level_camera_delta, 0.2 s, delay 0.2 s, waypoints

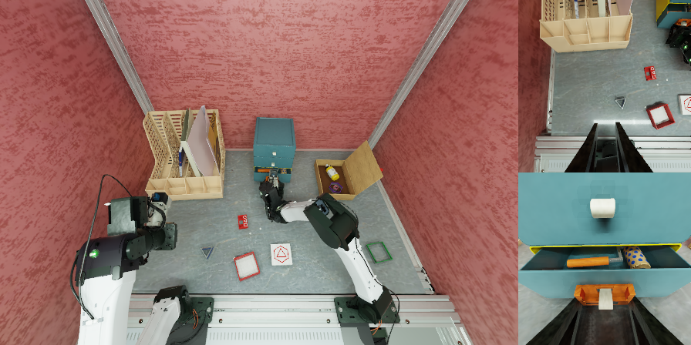R 69 775 560, 5 34 94, 100 0 -5, 59. L -262 565 224, 0 86 50, 100 0 0, 26. Camera 799, 1 78 63, 100 -1 0

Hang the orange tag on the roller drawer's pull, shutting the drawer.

R502504522499500500459 L499499499500501500499
